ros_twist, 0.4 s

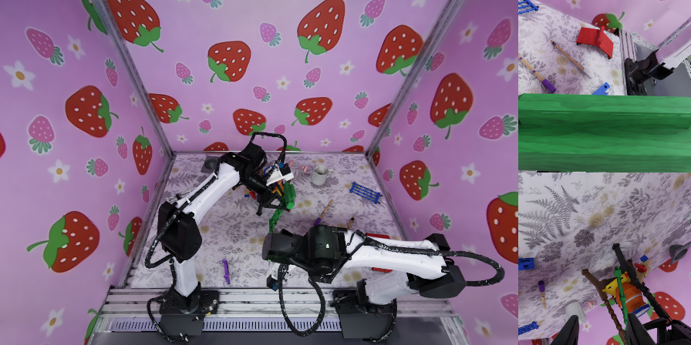R 123 -15 246, 51 21 -83, 36 83 42, 38. L 263 -24 260, -29 -79 -54, -90 3 43, 62. Camera -124 55 882, 64 0 -77, 0 -100 -1

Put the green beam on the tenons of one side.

right_twist: {linear: {x: 0.039, y: 0.033, z: -0.033}, angular: {x: -0.09, y: -0.07, z: 0.13}}
right_gripper: {position: 0.037}
left_twist: {linear: {x: 0.000, y: 0.000, z: 0.000}, angular: {x: 0.00, y: 0.00, z: 0.00}}
left_gripper: {position: 0.021}
